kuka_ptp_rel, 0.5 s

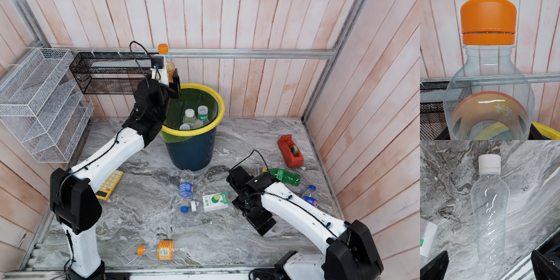R joints 35 75 53 -69 7 88, 172 -210 98, 6 -11 -99, -80 -59 2, 91. L joints -28 112 106 13 -24 4, 551 75 426, 99 -8 12, -8 -100 -2, 56. Camera -119 -50 874, 64 -2 -77, -2 -100 1

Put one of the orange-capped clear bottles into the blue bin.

R: PTP_REL {A1 -0.70, A2 2.11, A3 -6.62, A4 13.83, A5 0.13, A6 -1.40}
R: GRIP(90.8)
L: PTP_REL {A1 0.16, A2 0.00, A3 -1.76, A4 2.35, A5 0.13, A6 -0.24}
L: GRIP(30.8)
